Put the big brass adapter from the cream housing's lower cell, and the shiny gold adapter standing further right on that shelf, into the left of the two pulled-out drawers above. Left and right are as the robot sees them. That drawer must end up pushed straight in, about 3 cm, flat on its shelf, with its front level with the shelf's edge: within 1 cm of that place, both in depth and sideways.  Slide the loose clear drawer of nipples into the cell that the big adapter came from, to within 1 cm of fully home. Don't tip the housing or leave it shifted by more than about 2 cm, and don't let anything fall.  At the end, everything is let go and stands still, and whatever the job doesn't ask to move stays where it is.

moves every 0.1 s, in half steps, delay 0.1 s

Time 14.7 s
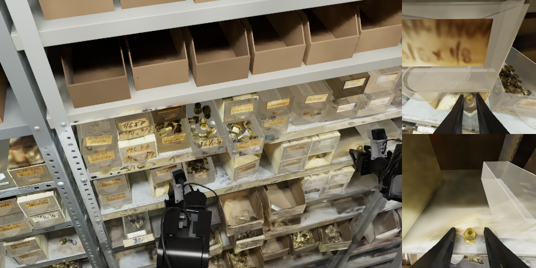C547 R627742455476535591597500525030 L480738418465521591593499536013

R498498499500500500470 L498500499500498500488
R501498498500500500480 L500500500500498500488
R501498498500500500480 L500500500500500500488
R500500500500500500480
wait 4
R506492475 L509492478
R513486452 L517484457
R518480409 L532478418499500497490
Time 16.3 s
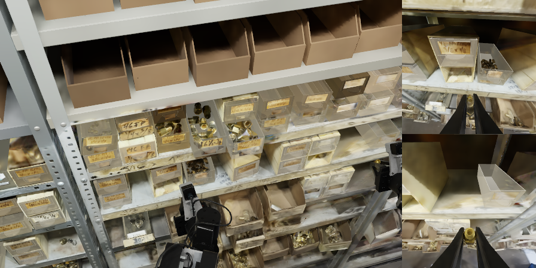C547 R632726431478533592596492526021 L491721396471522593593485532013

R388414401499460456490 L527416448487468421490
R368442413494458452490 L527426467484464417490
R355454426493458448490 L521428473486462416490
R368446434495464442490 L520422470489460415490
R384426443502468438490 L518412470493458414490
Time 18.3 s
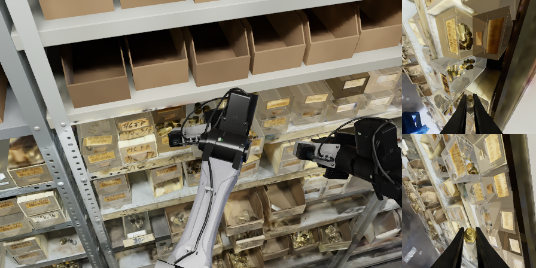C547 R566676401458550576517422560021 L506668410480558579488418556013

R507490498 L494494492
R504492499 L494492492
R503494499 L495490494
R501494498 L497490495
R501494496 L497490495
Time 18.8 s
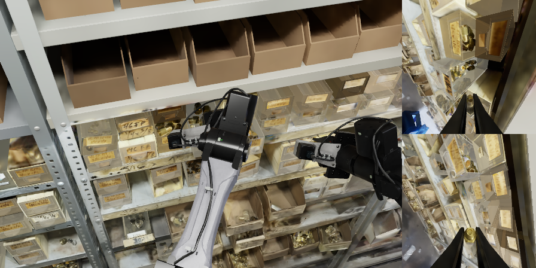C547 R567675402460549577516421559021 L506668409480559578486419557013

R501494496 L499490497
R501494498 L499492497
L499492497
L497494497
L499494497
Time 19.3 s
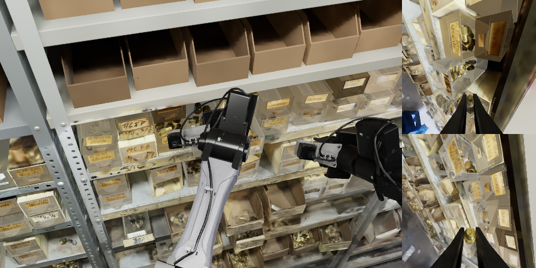C547 R567675401460549578517420558021 L506668409480559579486419557013

L499494497
L499496497
hold
hold
hold
hold
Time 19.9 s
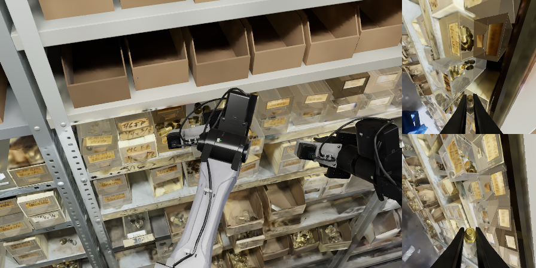C547 R567675401460549578517420558021 L505667409480558579486418556013

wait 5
L494520519496500501490
L491536535492500500490
L488552551488500498490
L494566567484502499490
L502566574484506497490
L503558570487508496490
L501548559489508496490
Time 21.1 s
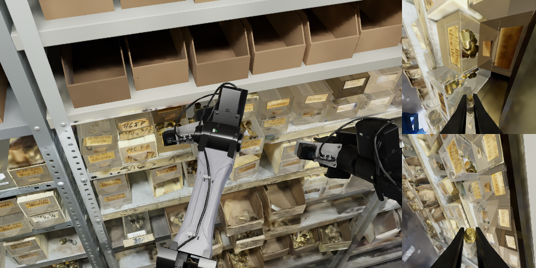C547 R567675401460549578517420558021 L501675417477563574483422561013

L499542556490508497490
L503538551492510498490
L505538545490510497490
L508534534492510498490
L511526524494508498490
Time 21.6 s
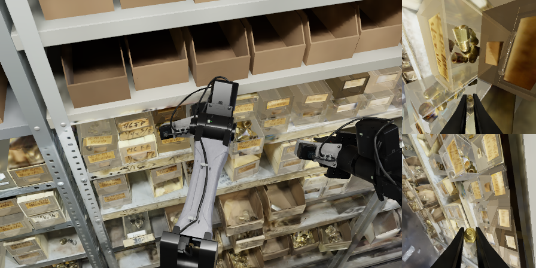C547 R567675401460549578517420558021 L499678425478565573482424562013

L511522518494508498490
L511518520494508498490
L511518520494508500524
L509522519492508500524
L508524515492508500519
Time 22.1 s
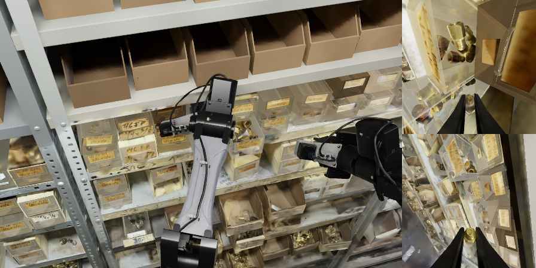C547 R567675401460549578517420558021 L499678426479564574482423562035

L509524513492506500500
L509524513492506500500
L507524513492506500500
L507524511494506500500
L505524504491504501500
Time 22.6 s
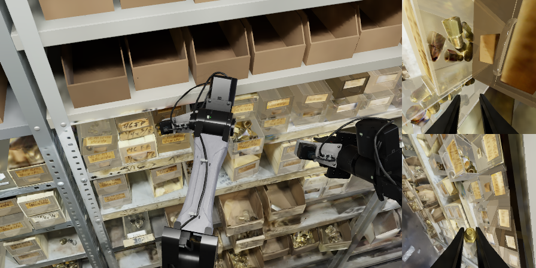C547 R567675401460548578517420558021 L499678427480565574483424563035

L504520501494504500500
L503516499
L501510498
L499506496
L499506497
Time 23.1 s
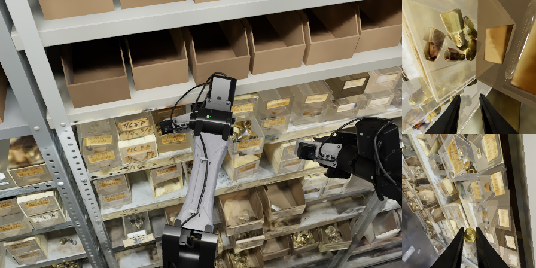C547 R567674401460548578517420558021 L500680428482566573484425564035

L497506497
L499506497
L499506497
L499504497
hold
L501494498
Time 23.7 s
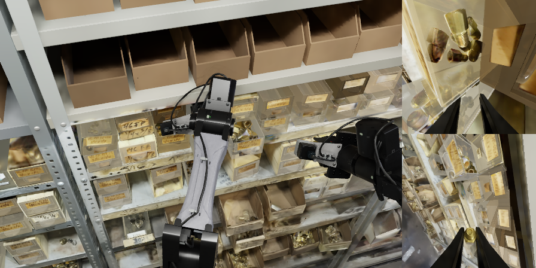C547 R567674401460548578517420558021 L500682427481567571484426566035

L500492500
L500492500
L504468480508498502500
L510442461511498504500
L516414429519500506500
L521384404527500508500
L525394365527506515500
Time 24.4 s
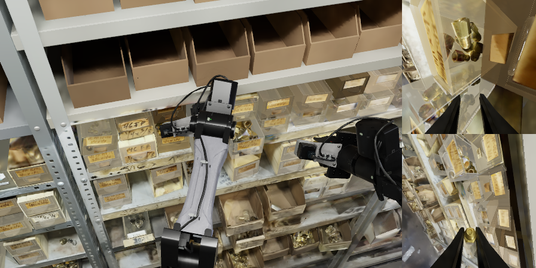C547 R567674401460548578517420558021 L501677420481566573486425565035

L522414348525508520500
L515468350517516534505
L512498368515524546505
L507548423509532559512
L503576470506536569510
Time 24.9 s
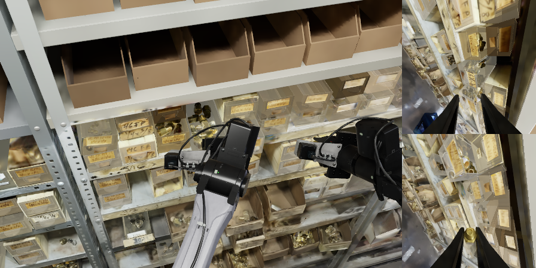C547 R567674401460548578517420558021 L505676388480559578513423562044

R466494494502496494490 L503592509507540573516
R432488489503492490490 L509596526506546575511
R390482483502488486490 L512586529509550574516
R378484483502490482490 L513572531513552573511
R378486483503494478490 L515568532515552572515
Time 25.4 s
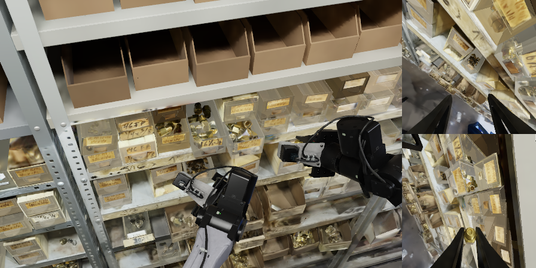C547 R549669398453547575507418556021 L504708387476559577563449559069

R382494482501498475490 L517568534515552572510
R387498488502498473490 L517574539515552574515
R389502493503498471490 L520582544512552575511
R401512515500500473490 L514576569516542564508
R411520531499500475490 L508558595524534549500
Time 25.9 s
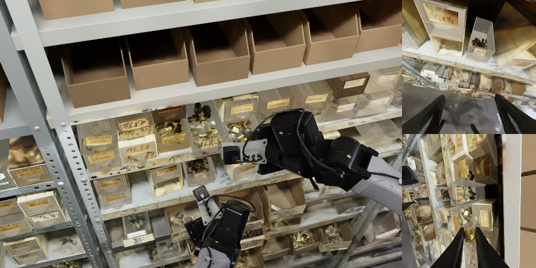C547 R519663397451548573495415552021 L504735388477555580594490533090

R432530544498500474490 L506520611530522530500
R445534544497498476490 L504494610533516514500
R465536531496498478490 L508464595532512504500
R481534521496496480490 L515448586530508497500
R497536510493498481490 L518444564527506494500
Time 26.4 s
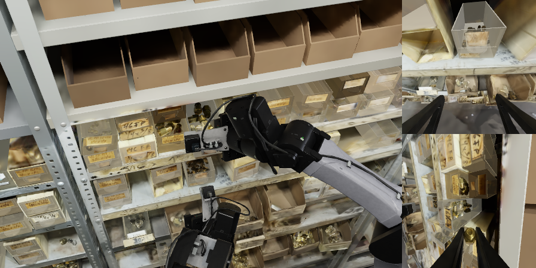C547 R505663405453549573491415551021 L502745402477548585597504524091

R505532506495498484490 L517456545521506494500
R506536500495498484490 L513468531516504495500
R504536499494498486490 L511472526514502496500
R504536499494498486490 L511474524514502496500
R504536499494498486490 L511474524514502494500
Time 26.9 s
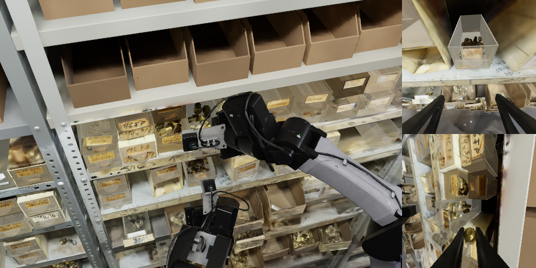C547 R505663405454550573489415551021 L502743405478544587597503523091

R504534499493498487490 L510476522512502495500
R502528501495498490490 L507480517509500497500
R500520500496500492490 L503488509
R498512499
R498506499 L501504498
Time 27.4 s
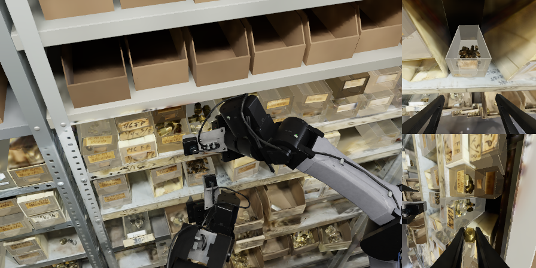C547 R506668406457555572484417553021 L504739408480539590598499522091

R499496497 L499504497
R501490498 L499504497
R501490498 L499502497
R501490498
R501490498 L499504497
R501490498 L499504497
R500490500
R500490500 L499502497
R500490500 L499502497
R500492500
R500494500
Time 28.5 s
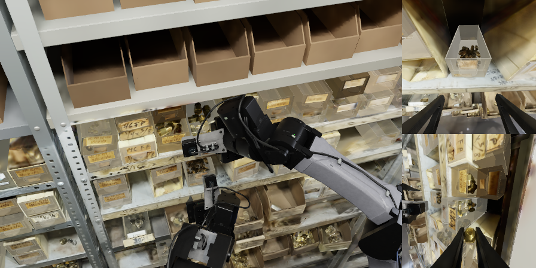C547 R506668406457555572483417553021 L504740408480540590598499522091

hold
hold
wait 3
R495510517497500501490 L492508527
R487522536496502501490 L485514554
R477534547494502500490 L482512572
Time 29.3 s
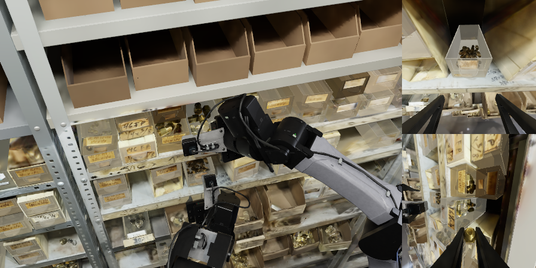C547 R506666407456554572485417553021 L503741411478540589597500524091

R470552556492502498490 L483504574
R468564551491500495490 L492498567502508501500
R467562544491498495490 L496502560502510501500
R469548539495498496490 L500506548500510500500
R470540535 L500506540500508500500
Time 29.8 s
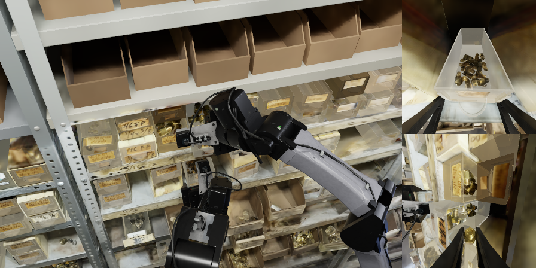C547 R502674416458557571485419556021 L499742423477539589597499526091

R475536528497498497490 L502500528500508500500
R478534525 L505498518500508500500
R484528518 L503500511499506502500
R490526512497496495490 L501502509499506502500
R491524508497496495490 L501502509
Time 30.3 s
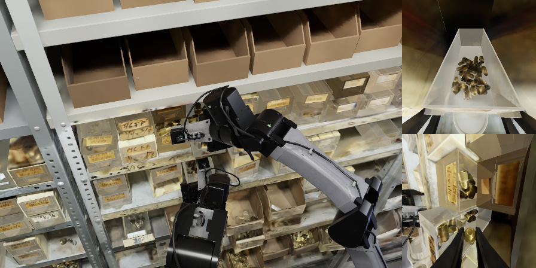C547 R499676419458557571486419557021 L499742426477538590597499525091

R491524508497496495490 L501500509
R493524508497498495490 L502498507
R493526508497498495490 L502498507
R494524506497498495490 L501498504
R495516503
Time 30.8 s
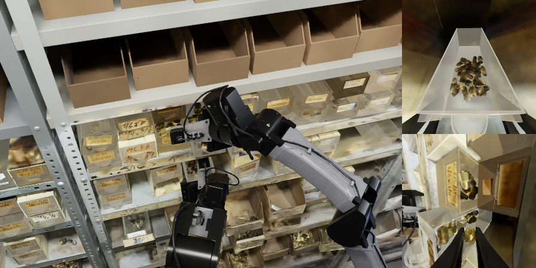C547 R499678420458558570485420557021 L499742427479538590597500522091

R497510501
hold
hold
hold
R501496503 L500498500501500498460
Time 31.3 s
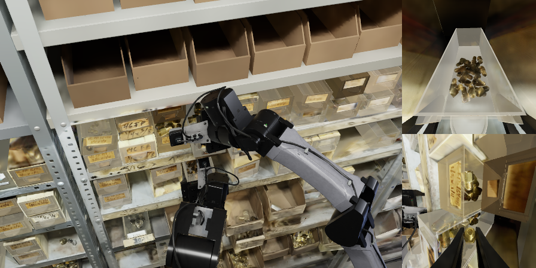C547 R498679420458559569484420558021 L499742427480538590598500522091

R500494506 L500498500500500500460
R499492504500500500514 L500498500501500498460
R502498501499500497513 L500498500501500498460
R506504495497500495511 L500498500501500498460
R506506495
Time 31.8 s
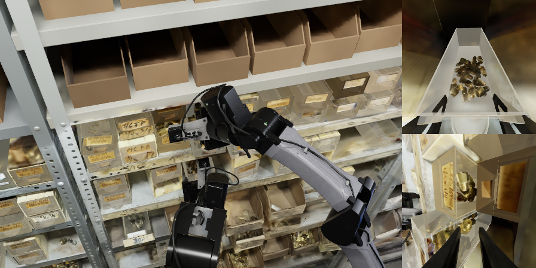C547 R497677422457557570485419557033 L499742427480538590598500522082

R506510495
R504512495
R503510497 L505488478
R503508499 L511476459504498501490
R501502498 L522468423
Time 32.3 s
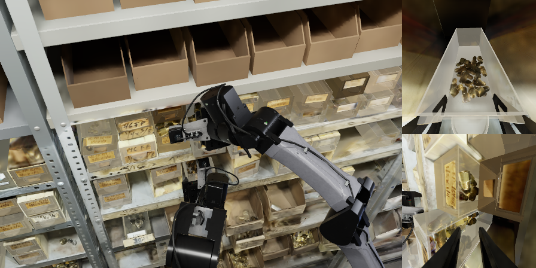C547 R498678421458559569484420558033 L499742426480539590598500522082

L529460394
R510478482503500503500 L541458366506498500490
R519458466508500507500 L545456355511498499490
R535436442510502507500 L540456351515496498490
R547408416514502510500 L535456354517492499490
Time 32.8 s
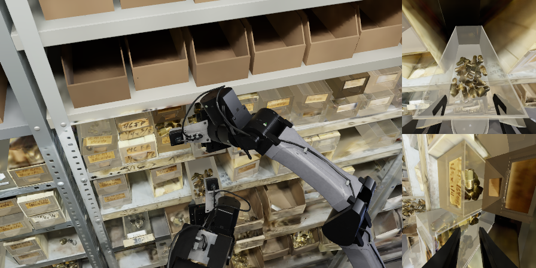C547 R500679419459560569482420558033 L507742400483542589598503518082

R553412391517506514500 L525460372521488498490
R562428381518514516500 L516464388524484497490
R547476416519522519484 L505470401526480496490
R526514458521528521484 L500470404529478494490
R506538502519530519483 L487474406530478492490
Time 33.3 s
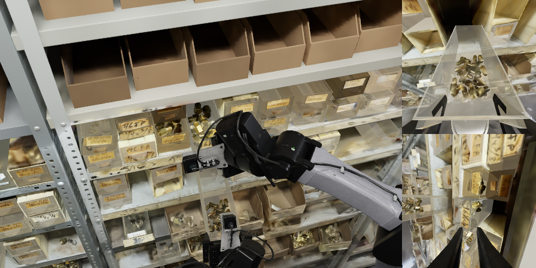C547 R507675397460555573482417553018 L516743376485540591599505515082

R496542520517528518491 L474476408530476490490
R493510521517522520494 L440478431529470488490
R491496516516518522500 L412480454529468486490
R493484508513512519500 L412478473528468485490
R497488503508510515500 L427470486528472485490
